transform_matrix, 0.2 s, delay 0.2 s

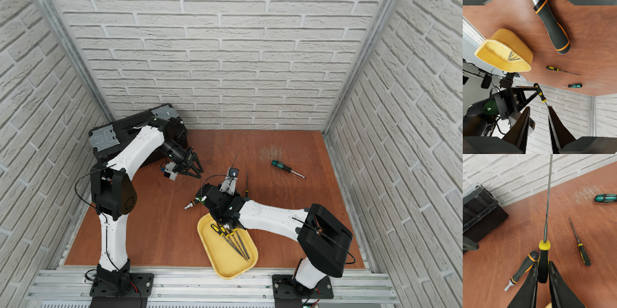R 311 -33 143, 83 2 -55, -16 -95 -28, 16. L 344 61 187, -29 -68 -68, 95 -13 -27, 28. Camera -112 -55 888, 62 -1 -79, 1 -100 1
right matrix: 0.530 -0.159 0.833 0.311 -0.318 -0.948 0.022 -0.033 0.786 -0.276 -0.553 0.143; gripper: 0.016
left matrix: -0.100 0.953 -0.286 0.344 0.725 -0.127 -0.677 0.061 -0.681 -0.275 -0.679 0.187; gripper: 0.028

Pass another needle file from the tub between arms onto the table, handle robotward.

right matrix: 0.916 -0.078 0.393 0.312 -0.097 -0.995 0.028 -0.118 0.389 -0.063 -0.919 0.100; gripper: 0.000
left matrix: 0.202 0.956 -0.213 0.296 0.910 -0.263 -0.320 0.052 -0.362 -0.129 -0.923 0.147
